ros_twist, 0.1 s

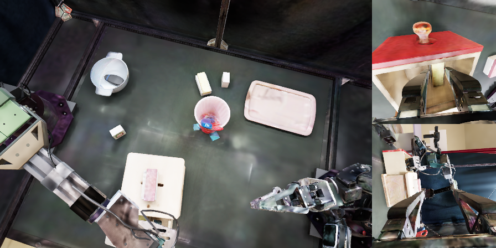R -72 -185 225, -50 87 -1, 0 1 100, 58. L -190 50 53, 2 19 -98, -16 97 18, 30. Camera -116 -45 723, 32 9 -94, 27 -96 0

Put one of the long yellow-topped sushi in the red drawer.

right_twist: {linear: {x: 0.000, y: 0.000, z: 0.000}, angular: {x: 0.00, y: 0.00, z: 0.00}}
right_gripper: {position: 0.058}
left_twist: {linear: {x: -0.009, y: -0.019, z: 0.104}, angular: {x: -0.06, y: -0.01, z: 0.00}}
left_gripper: {position: 0.030}
